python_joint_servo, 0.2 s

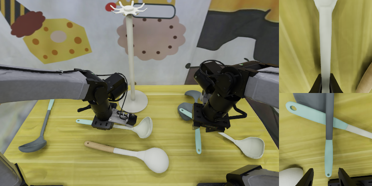R joints 18 71 52 -67 0 32, 186 -243 100, 4 3 -100, -23 -97 -4, 44. L joints -44 101 65 -49 0 56, 236 90 36, 7 -4 -100, -98 18 -8, 13. Camera -55 -26 552, 67 -1 -75, -1 -100 0
right.servo_j([0.316, 1.244, 0.901, -1.171, 0.001, 0.557])
right.gripper.move(0.044)
left.servo_j([-0.776, 1.765, 1.129, -0.848, -0.007, 0.977])
left.gripper.move(0.013)

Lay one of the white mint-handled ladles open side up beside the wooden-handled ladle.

right.servo_j([0.315, 1.254, 0.913, -1.203, 0.008, 0.547])
left.servo_j([-0.782, 1.809, 1.113, -0.863, -0.010, 0.972])
left.gripper.move(0.000)
